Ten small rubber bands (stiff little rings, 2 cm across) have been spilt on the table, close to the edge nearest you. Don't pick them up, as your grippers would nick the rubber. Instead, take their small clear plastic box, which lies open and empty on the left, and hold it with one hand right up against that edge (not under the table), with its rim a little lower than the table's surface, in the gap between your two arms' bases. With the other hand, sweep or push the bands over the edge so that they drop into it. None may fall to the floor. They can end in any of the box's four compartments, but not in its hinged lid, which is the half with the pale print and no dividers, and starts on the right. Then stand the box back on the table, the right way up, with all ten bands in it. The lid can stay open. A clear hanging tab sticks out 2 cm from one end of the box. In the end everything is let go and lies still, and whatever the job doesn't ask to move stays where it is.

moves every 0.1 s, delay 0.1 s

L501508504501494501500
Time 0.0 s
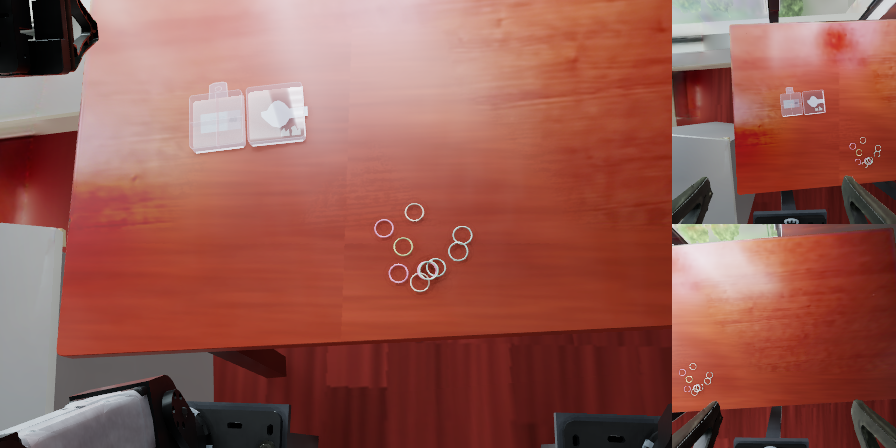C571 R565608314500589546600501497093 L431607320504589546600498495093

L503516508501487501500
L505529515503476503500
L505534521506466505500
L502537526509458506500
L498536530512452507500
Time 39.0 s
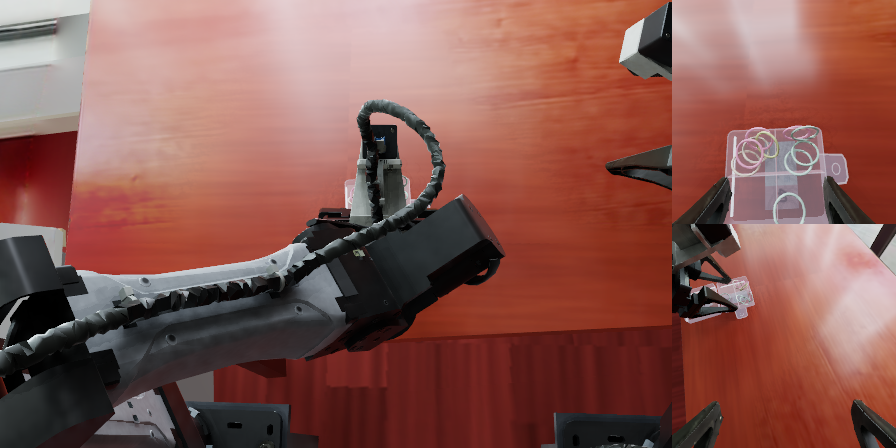C571 R540649316428565523531501595093 L486677306495577563600508497067

L516511503501502492500
L513513502500502494500
L511514502500502495500
L511511501500502495500
L511509501500502495500
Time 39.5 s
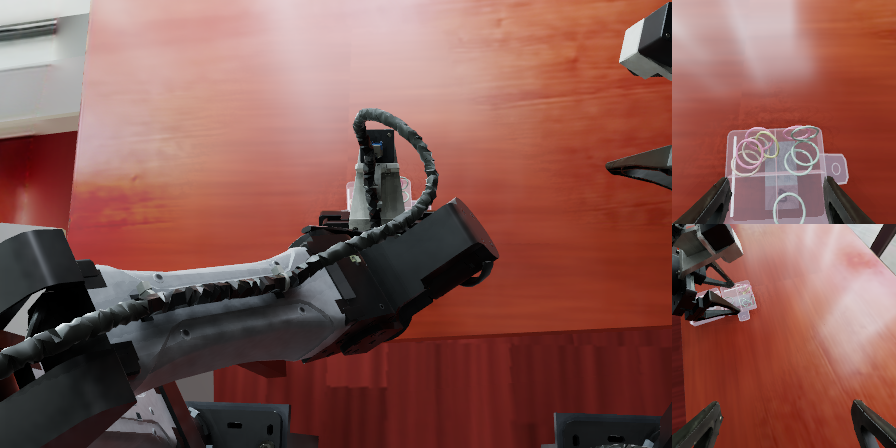C571 R540649316428565523531501595093 L487679307498577564600506497067

L511507502500502495500
L510506501500502495500
L510506501500502496500
L509506500499502496500
L509505501499502496500
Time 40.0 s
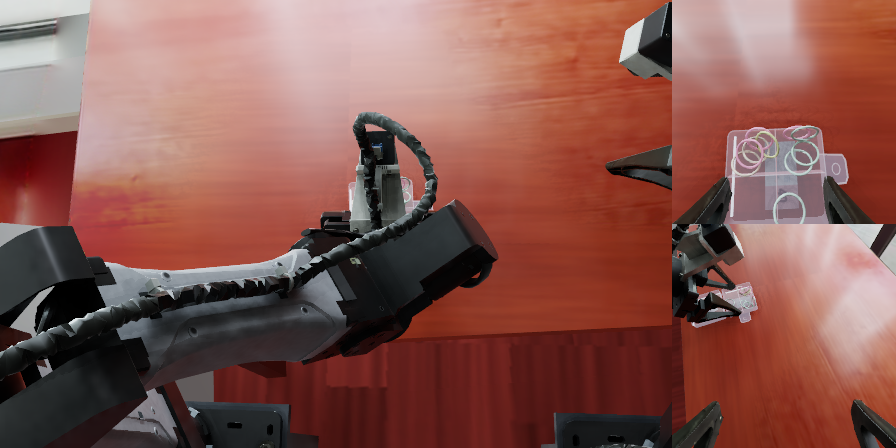C571 R540649316428565523531501595093 L488680307499577564600505496067

L508504500499501496500
L506502500
L504501501
hold
hold
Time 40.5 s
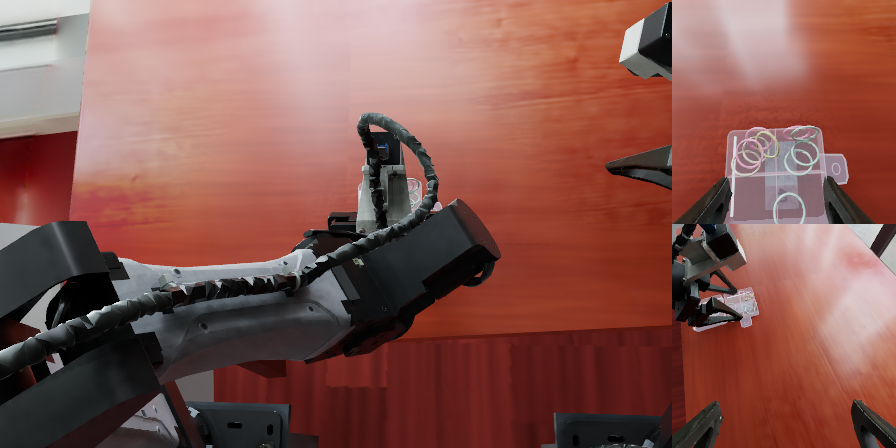C571 R540649316428565523531501595093 L490681307502577564600501495067

hold
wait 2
L499493500499500502500
L499485500497500504500
L499479500496500505500
L501473501496500504500
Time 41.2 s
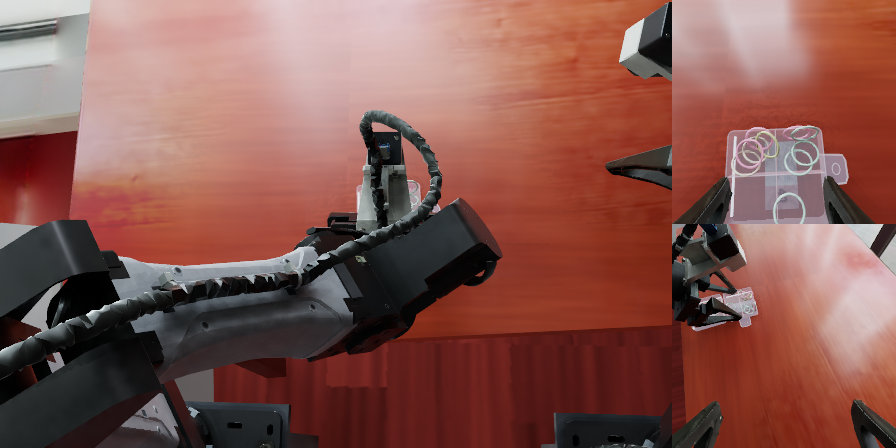C571 R540649316428565523531501595093 L490680307500579562600504495067

L483478499497500503500
L464486496497500502500
L499493497498500502500
L545498498498502503500
L523499498499503502500
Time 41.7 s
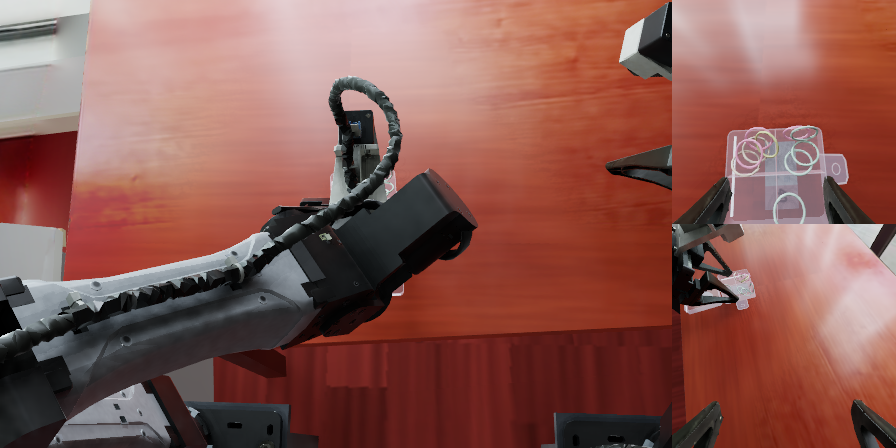C571 R540649316428565523531501595093 L489676307497581559600507495067

L469495498
L475493500502497500500
L530491503
L544495505504503497500
L506499502506500495500
